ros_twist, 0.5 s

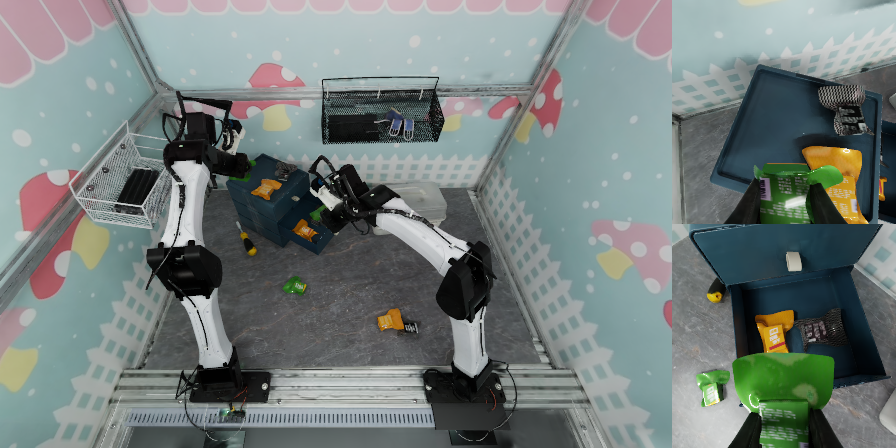R 403 57 217, 43 48 -76, 74 -67 0, 30. L 524 304 310, 68 -22 -70, -29 -96 3, 30. Camera -136 30 859, 63 0 -78, 0 -100 0

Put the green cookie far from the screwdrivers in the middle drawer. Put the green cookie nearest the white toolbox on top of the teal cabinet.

right_twist: {linear: {x: 0.101, y: 0.071, z: -0.035}, angular: {x: 0.09, y: -0.05, z: 0.24}}
right_gripper: {position: 0.000}
left_twist: {linear: {x: 0.059, y: 0.004, z: -0.093}, angular: {x: 0.02, y: 0.09, z: 0.06}}
left_gripper: {position: 0.000}
